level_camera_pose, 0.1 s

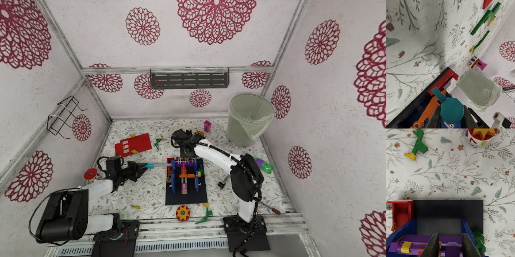R -15 742 457, -3 91 42, 100 0 6, 27. L -270 803 405, 61 52 60, -4 -74 67, 20. Camera 884, 0 76 65, 100 0 0
R496685364497591542600500506027 L433701351561552560496426567020

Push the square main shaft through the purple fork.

R496685364497591542600500506028 L436701352562549562496424564000
